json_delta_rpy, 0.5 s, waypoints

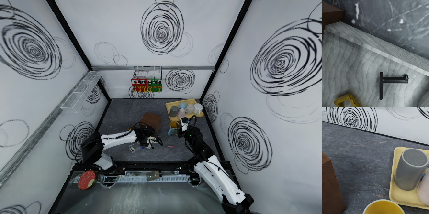R 241 -198 261, 88 36 -31, 38 -93 0, 30. L 194 55 65, 23 -9 -97, -97 5 -24, 17. Camera -121 -57 892, 64 -1 -77, -1 -100 1

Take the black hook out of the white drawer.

{"right": {"position": {"x": 0.0, "y": 0.0, "z": -0.1}, "rotation": {"roll": 0.0, "pitch": 0.0, "yaw": 0.1}}, "left": {"position": {"x": 1.9, "y": -0.3, "z": -22.9}, "rotation": {"roll": -0.3, "pitch": -0.2, "yaw": 0.0}, "grip": 0.17}}
